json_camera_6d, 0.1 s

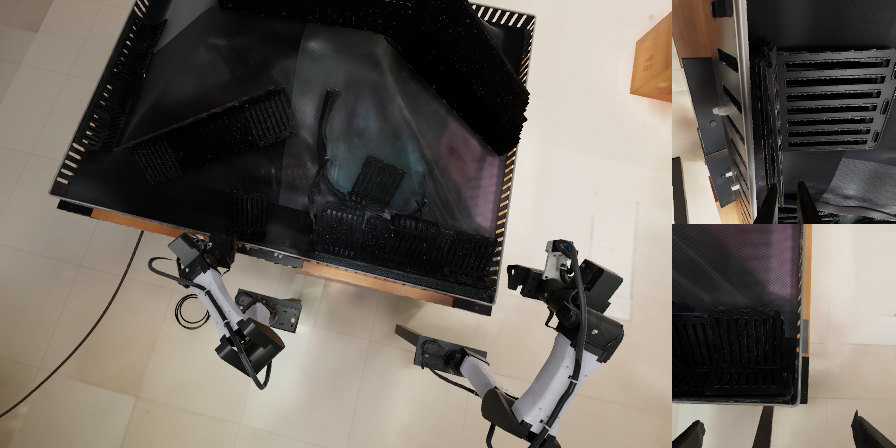R 483 122 811, 9 -27 96, 98 21 -4, 92. L -321 50 1024, 19 -38 91, 12 -91 -40, 11. Camera 1134, 0 -21 -98
{"right": {"position": [0.483, 0.122, 0.811], "rotation": [0.192, -0.941, -0.280, 0.977, 0.210, -0.037], "gripper": 0.092}, "left": {"position": [-0.321, 0.050, 1.024], "rotation": [-0.974, -0.186, 0.130, 0.120, -0.907, -0.403], "gripper": 0.011}}

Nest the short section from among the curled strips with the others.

{"right": {"position": [0.483, 0.122, 0.811], "rotation": [0.192, -0.941, -0.280, 0.977, 0.210, -0.037], "gripper": 0.092}, "left": {"position": [-0.324, 0.046, 1.012], "rotation": [-0.973, -0.204, 0.104, 0.141, -0.892, -0.430], "gripper": 0.010}}
